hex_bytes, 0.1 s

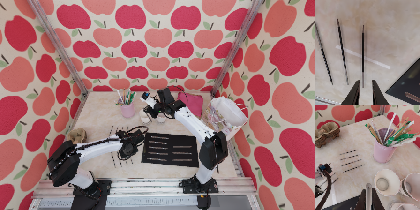R -64 648 482, -75 60 29, 39 5 92, 7. L -158 846 285, -3 100 7, 90 0 43, 18. Camera 890, 1 78 63, 100 -1 0

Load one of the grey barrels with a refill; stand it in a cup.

800800800800800800FFF7FD7FF806800800800CB3
